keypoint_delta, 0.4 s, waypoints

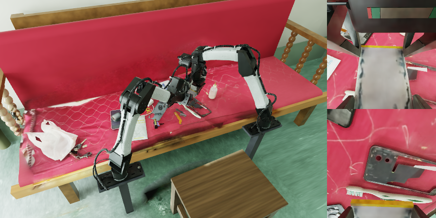R 177 828 1019, -3 100 -4, 79 0 -62, 62. L 135 827 963, 51 57 65, 79 -1 -62, 63. Camera 925, 0 69 72, 100 0 0

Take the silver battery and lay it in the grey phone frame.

R498504500532500474467500525 L501501499466500528530498476
